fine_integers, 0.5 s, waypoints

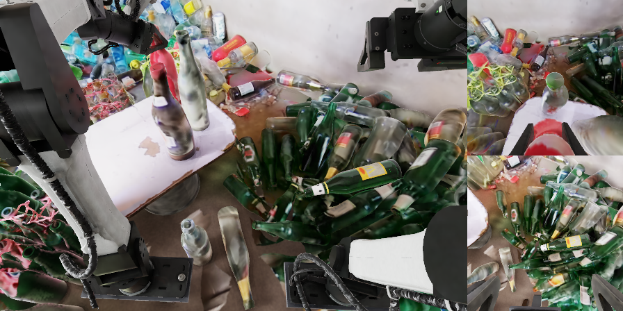R 276 -239 590, 49 1 -87, 3 -100 0, 94. L 495 211 499, 63 -49 -60, -61 -80 2, 29. Camera -83 -1 832, 58 3 -81, 4 -100 -1
27610,-23879,58999,-30336,-483,-7953,9400,49530,21108,49874,24351,-8094,12144,2899

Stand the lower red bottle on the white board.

27607,-23871,59009,-30332,-485,-7956,9400,50299,21535,47968,24783,-7771,12110,33
